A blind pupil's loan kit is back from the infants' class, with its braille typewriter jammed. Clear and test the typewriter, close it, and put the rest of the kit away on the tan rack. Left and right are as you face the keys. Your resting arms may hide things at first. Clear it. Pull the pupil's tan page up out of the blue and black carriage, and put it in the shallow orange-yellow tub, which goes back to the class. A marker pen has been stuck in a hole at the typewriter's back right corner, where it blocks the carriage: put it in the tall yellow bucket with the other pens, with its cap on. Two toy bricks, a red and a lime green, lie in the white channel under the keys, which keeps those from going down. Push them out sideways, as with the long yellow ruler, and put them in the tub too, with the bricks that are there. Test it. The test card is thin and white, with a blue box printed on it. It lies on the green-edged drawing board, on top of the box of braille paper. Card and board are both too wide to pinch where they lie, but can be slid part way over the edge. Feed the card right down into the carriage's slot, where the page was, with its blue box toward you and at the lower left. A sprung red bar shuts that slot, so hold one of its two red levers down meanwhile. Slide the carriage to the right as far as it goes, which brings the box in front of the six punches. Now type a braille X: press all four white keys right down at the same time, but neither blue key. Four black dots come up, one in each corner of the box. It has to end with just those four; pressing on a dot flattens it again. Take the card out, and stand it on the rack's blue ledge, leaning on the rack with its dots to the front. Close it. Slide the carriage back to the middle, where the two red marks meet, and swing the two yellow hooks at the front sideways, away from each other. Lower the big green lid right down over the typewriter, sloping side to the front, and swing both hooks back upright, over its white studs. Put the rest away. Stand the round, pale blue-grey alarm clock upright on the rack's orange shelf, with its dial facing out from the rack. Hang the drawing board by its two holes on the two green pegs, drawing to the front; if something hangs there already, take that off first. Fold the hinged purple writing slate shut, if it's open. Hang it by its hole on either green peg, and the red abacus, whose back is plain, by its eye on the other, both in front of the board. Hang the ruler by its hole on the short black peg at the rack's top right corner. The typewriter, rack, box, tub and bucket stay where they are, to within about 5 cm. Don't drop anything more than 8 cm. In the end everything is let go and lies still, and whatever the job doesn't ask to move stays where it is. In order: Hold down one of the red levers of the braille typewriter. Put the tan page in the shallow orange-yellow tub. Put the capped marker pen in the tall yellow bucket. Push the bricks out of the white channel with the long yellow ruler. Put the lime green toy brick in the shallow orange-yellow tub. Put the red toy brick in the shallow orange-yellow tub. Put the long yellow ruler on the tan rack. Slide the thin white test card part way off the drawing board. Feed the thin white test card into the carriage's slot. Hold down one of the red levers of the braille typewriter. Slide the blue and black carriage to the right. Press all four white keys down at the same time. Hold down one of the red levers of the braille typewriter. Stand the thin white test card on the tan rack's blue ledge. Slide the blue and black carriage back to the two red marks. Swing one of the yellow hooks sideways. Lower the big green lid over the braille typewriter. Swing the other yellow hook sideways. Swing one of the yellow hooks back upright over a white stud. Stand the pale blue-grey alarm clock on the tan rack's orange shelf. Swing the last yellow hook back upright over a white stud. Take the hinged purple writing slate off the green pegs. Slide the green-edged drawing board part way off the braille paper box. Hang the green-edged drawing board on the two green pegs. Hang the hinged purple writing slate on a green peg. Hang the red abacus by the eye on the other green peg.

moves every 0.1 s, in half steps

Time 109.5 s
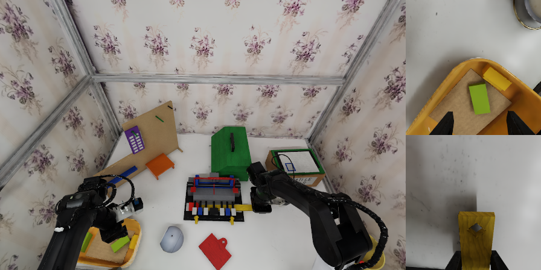C546 R556708340503600506497506400025 L431686314518598508549498413054

R465510509498502506490 L643500592499530466500
R471510508498502506490 L644506600507528465500
R475512508499502508490 L646512603511532463500
R477512508499502508490 L648524601515538461500
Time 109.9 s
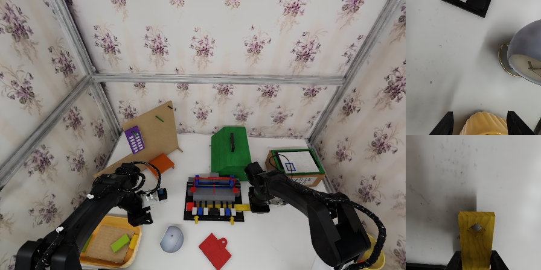C546 R554708340503600506497506400026 L452690326532595500530490405054

R479512508499502508490 L648528601521546460500
R479512508499502508490 L637524594525548464500
R479512508499502508490 L627520587528548466500
R479510508498502506490 L599508569526540472500
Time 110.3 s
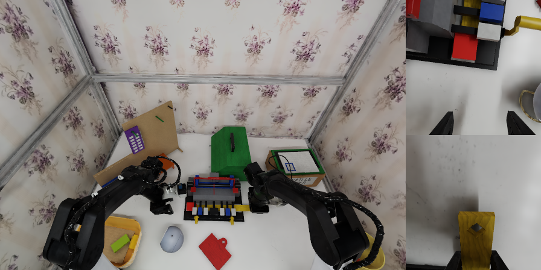C546 R553709340502600505497505400026 L470697338543590497508493401054

R484506507 L578502552522532476500
R490502507 L551494532517522481500
R496498504 L536490519511514485500
R498498504 L527490512507510487500
